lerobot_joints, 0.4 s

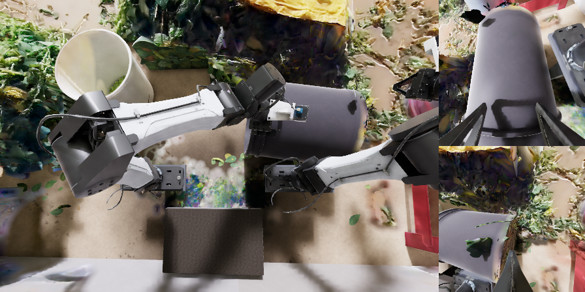R joints -57 101 82 -70 -27 -52, 241 -461 322, 38 24 -89, -3 -96 -27, 0. L joints -59 96 56 -12 18 39, 176 -156 281, 5 -66 -75, -97 16 -21, 79. Camera 1 -15 864, 15 5 -99, 1 -100 -5
{"right_j1.pos": -56.9, "right_j2.pos": 101.5, "right_j3.pos": 81.9, "right_j4.pos": -70.2, "right_j5.pos": -26.5, "right_j6.pos": -52.4, "right_grip.pos": 0, "left_j1.pos": -58.7, "left_j2.pos": 96.3, "left_j3.pos": 56.5, "left_j4.pos": -12.0, "left_j5.pos": 17.8, "left_j6.pos": 38.9, "left_grip.pos": 83}

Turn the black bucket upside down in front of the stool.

{"right_j1.pos": -56.9, "right_j2.pos": 101.5, "right_j3.pos": 81.9, "right_j4.pos": -70.2, "right_j5.pos": -26.5, "right_j6.pos": -52.4, "right_grip.pos": 0, "left_j1.pos": -54.3, "left_j2.pos": 95.2, "left_j3.pos": 61.4, "left_j4.pos": -22.1, "left_j5.pos": 21.2, "left_j6.pos": 39.6, "left_grip.pos": 83}
